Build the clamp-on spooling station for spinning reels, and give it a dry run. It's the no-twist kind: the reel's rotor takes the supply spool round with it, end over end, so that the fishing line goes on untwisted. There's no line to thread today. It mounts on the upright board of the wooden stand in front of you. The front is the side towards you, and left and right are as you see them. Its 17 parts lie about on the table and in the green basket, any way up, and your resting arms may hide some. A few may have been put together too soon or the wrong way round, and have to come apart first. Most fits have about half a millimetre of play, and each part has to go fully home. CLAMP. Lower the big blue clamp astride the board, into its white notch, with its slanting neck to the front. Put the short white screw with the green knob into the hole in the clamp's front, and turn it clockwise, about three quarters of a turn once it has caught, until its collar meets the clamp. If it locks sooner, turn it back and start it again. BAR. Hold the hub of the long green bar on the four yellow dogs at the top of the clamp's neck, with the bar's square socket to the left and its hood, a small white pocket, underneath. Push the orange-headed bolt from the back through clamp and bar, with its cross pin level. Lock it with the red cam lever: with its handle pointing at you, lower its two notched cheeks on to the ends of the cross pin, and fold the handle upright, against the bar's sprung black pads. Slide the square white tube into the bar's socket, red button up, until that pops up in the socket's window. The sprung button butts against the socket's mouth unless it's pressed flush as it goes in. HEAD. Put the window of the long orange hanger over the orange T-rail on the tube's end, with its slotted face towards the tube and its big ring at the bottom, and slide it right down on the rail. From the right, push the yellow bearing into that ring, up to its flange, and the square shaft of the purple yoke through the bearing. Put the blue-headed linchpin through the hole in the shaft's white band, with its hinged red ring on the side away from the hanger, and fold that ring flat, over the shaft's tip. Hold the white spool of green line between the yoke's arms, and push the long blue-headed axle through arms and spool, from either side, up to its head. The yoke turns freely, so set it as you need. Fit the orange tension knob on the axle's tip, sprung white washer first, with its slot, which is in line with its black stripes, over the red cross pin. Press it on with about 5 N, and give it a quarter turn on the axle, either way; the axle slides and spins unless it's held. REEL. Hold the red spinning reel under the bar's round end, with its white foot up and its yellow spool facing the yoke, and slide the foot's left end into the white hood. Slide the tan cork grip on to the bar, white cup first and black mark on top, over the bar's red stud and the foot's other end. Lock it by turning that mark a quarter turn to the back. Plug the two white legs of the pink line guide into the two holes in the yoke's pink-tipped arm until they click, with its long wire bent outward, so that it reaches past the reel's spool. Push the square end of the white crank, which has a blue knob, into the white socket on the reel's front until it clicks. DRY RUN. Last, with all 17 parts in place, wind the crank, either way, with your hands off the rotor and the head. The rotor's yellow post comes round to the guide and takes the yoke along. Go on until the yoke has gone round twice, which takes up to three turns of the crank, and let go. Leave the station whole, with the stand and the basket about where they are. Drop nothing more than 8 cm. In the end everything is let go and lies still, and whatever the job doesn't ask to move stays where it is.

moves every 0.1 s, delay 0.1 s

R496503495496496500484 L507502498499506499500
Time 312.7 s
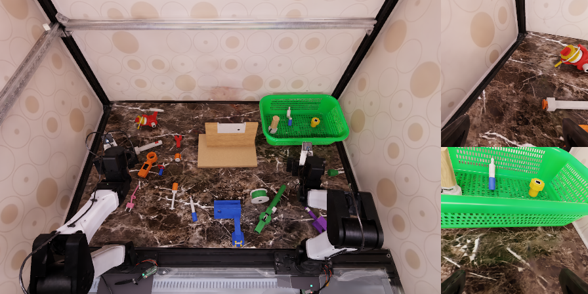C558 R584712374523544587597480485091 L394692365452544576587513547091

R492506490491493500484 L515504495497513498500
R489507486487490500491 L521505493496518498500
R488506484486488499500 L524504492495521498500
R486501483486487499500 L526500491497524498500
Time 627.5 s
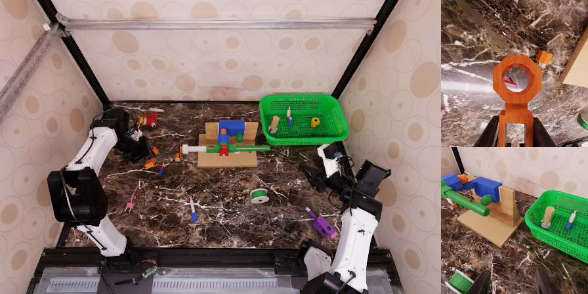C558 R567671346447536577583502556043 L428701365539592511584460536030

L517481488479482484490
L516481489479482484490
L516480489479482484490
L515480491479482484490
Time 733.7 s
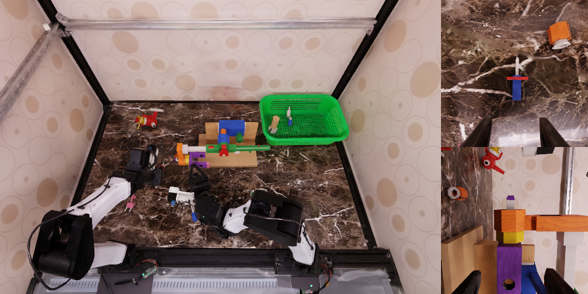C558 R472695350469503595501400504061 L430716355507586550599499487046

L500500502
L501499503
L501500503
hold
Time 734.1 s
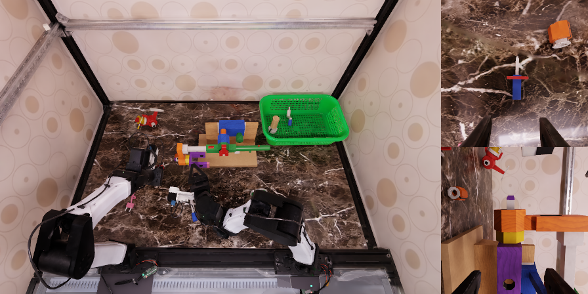C558 R472695350469503595501400504061 L430716355507587549599499487046

hold
hold
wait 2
L502504509502499499500
L503508517504498498500
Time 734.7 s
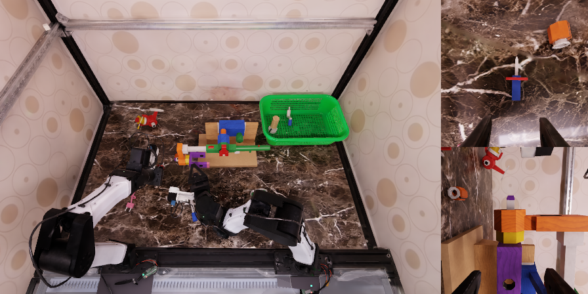C558 R472695350469503595501400504061 L430717355507587549599499487046

L503507517505498498500
L502507517505499498500
L502507515504499499500
L501509511
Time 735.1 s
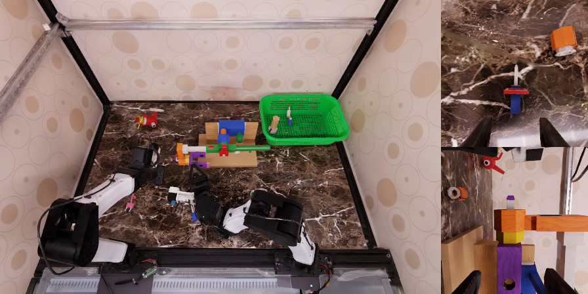C558 R472695350469503595501400504061 L431720359507586550599499488046

L500509508
L500506508502499499500
L500507507
L499507504
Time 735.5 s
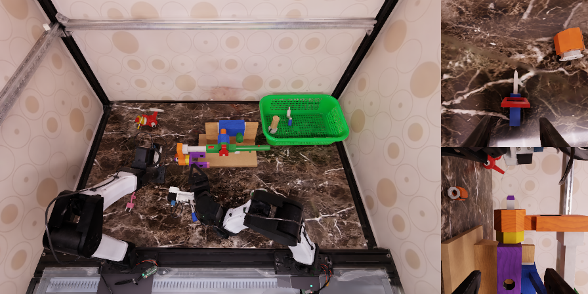C558 R472695350469503595501400504061 L431724361507586550599499488046

L499506503500499500500
L499507502
L499509501499499500500
L499506502
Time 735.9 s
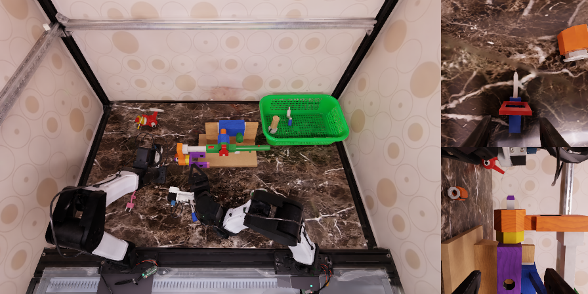C558 R472695350469503595501400504061 L431726361507587549599499488046

L499503502
L499500502
L499500502
L499500502
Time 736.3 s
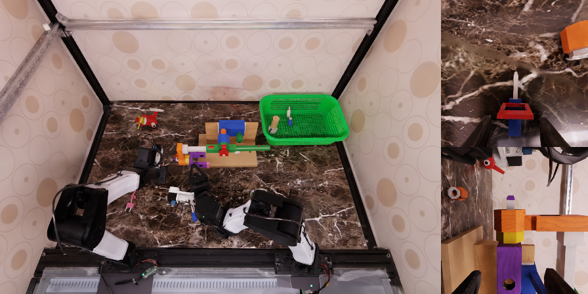C558 R472695350469503595501400504061 L431727361507587548599499488046

L499500502
hold
hold
hold
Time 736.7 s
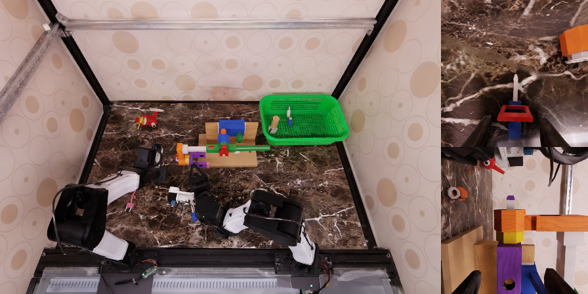C558 R472695350469503595501400504061 L431727362507587549599499488046

L499502498
L499502498
L499502498
L499502498
L499502498
L499502498
L499502498
L499502498
L499501498
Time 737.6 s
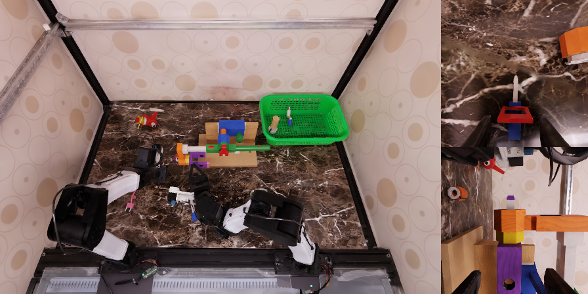C558 R472695350469503595501400504061 L431727362507587549599499488046

hold
hold
hold
L500500500500500500460
L500500500500500500460
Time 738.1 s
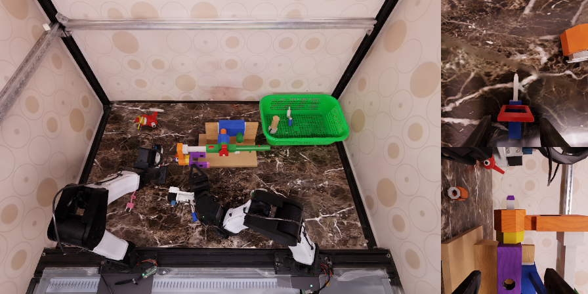C558 R472695350469503595501400504061 L431727362507587549599499488036

L500500500500500500475
L500500500500500500491
L500500500500500500491
L500500500500501500491
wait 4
L501500500500500500537
L501500500500500501537
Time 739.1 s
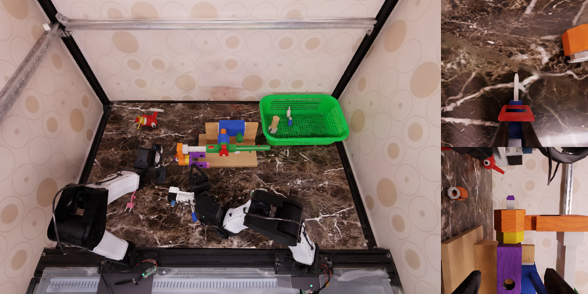C558 R472695350469503595501400504061 L431727362507587549599499489016

L500500500500500501526
hold
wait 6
L499490489497500500500
L497481478495500501500
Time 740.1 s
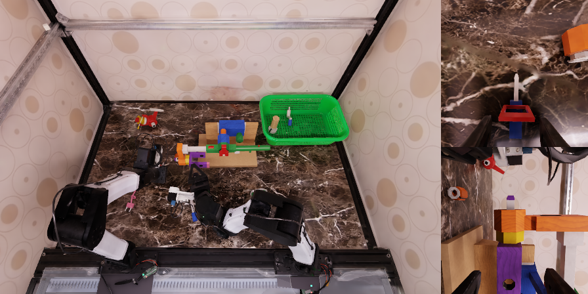C558 R472695350469503595501400504061 L431727362507587549599499489046

L497468478498500500500
L498459485503500500500
L499471491
L500484495
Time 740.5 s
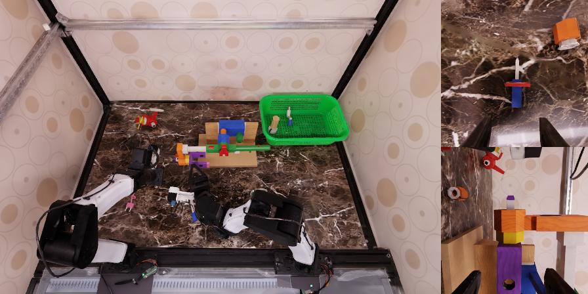C558 R472695350469503595501400504061 L430719356507587548599499488046

L500493499
L501493502
L501492504
L501491504
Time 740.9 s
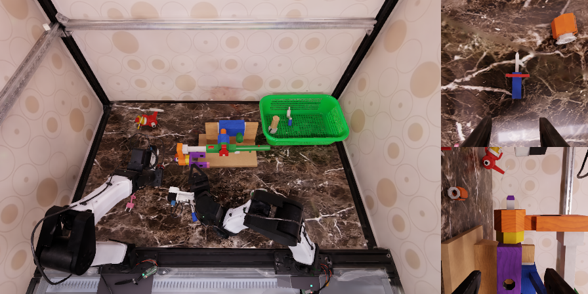C558 R472695350469503595501400504061 L430718354506588547599499488046

L501492504
L501493503
L500495502
L500496502
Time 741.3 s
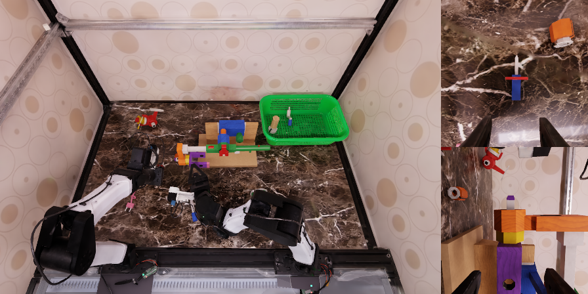C558 R472695350469503595501400504061 L430717355506588548599499488046

L500498501
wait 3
L501506508502500499500
L502512514504499499500
L502513514504499499500
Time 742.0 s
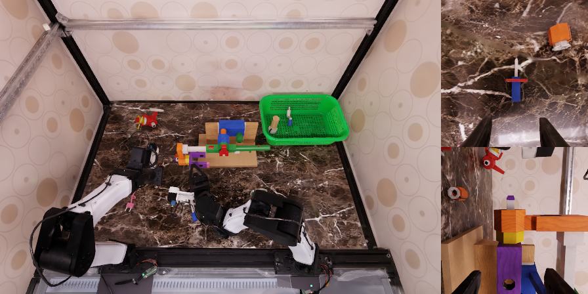C558 R472695350469503595501400504061 L430716356507587550599499488046

L501520510501499499500
L500522505499499500500
L499525501497499500500
L499525498496499500500
